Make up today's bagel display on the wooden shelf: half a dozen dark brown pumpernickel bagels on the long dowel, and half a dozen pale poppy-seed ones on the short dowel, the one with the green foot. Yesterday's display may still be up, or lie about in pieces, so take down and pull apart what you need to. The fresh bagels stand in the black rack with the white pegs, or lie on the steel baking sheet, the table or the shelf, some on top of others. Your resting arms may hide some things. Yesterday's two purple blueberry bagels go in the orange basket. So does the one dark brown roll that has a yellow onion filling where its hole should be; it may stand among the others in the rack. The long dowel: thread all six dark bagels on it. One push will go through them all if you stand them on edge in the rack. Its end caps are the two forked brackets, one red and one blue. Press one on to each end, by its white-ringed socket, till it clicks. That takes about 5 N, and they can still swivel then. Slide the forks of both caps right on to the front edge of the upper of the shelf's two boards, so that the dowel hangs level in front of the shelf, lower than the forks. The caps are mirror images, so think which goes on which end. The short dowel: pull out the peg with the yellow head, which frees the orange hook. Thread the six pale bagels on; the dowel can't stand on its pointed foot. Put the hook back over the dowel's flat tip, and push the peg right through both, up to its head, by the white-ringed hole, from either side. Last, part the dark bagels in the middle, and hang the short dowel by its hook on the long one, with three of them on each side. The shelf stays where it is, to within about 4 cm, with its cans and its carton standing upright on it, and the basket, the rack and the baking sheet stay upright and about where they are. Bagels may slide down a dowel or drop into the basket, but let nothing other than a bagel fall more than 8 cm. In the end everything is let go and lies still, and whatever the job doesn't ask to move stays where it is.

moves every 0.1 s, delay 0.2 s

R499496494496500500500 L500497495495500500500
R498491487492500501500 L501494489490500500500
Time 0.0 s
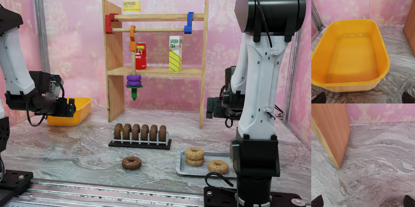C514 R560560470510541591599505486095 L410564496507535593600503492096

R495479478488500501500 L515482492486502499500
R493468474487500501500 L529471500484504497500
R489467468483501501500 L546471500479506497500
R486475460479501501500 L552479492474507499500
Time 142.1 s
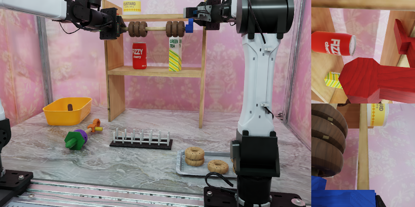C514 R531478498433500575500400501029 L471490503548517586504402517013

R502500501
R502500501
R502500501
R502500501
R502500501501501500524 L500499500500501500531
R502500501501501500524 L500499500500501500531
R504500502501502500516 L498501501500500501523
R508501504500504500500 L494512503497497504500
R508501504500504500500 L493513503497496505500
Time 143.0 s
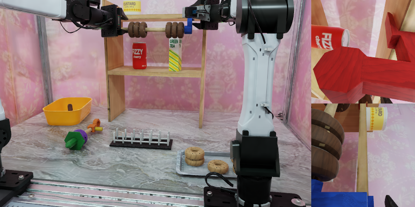C514 R530478497431500573501400501052 L473486502553513584500401515044

R508501504500504500500 L493513503497496505500
R508501504500504500500 L493513503497496505500
R506501503500503500500 L494511503498497504500
R505501503 L494510503498497504500
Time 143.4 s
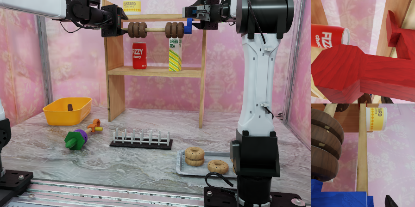C514 R530478497431500573501400501052 L473487502552514584501401516044

R513501495 L490509492498498504500
R522502487500500500500 L485509481497498503500
R530506477495502502500 L479510468497500505500
R529506466491503504500 L475504460498501506500
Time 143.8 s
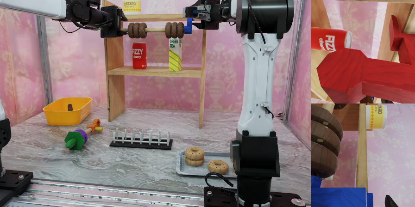C514 R533479498434500575501400501052 L471490501550517585504402517044

R504502450481508510500 L480521463497504516500
R483502440471514515500 L487545470493506526500
R463503434463517519500 L492573478488510535500
R455507434458520522500 L493590480485512540500
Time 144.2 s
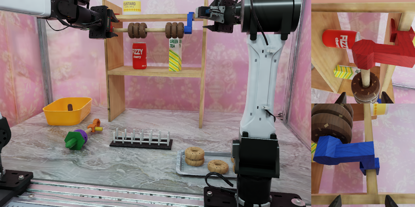C514 R540481487441507580509401515052 L464491491549522584514403518044

R458516438454523523500 L490592476483515541500
R463521441451525523500 L487592472482517542500
R467516445456524520500 L484590466481520541500
R471511447461522517500 L479589461479522540500
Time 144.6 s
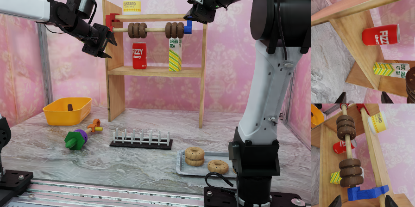C514 R519477465447524581532417545052 L461514486543551574551418526044

R480508458470517512500 L475584454478525539500
R486504468478513509500 L471580450477526537500
R497509483485510505500 L467575444475528536500
R503511493490507502500 L463570439473529534500
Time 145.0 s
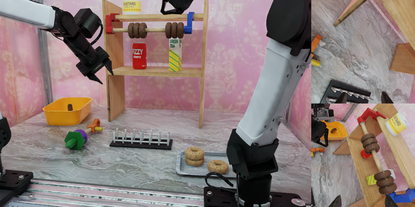C514 R506474450451540578549439562052 L456537476532577555582448524044

R505508496494504500500 L460562434470531532500
R503503497497502500500 L457556430469531530500
R501500497 L457546432469529526500
R501498497 L458538435470526523500
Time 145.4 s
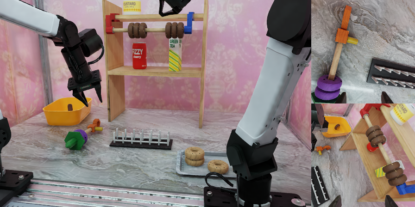C514 R507478450456546577554445564052 L446554460517594528598481506044

R500497497 L466526447475519517500
R499497497 L472519456479514513500
R499498498 L480512468484508508500
R499498498 L485509476488504506500
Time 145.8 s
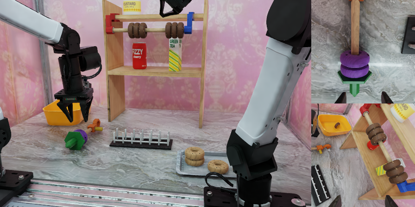C514 R507478449456546577554445564052 L438562448503600507599498486044

L488507482490501504500
L489506484491500504500
L490506484492499503500
L491506485492499503500
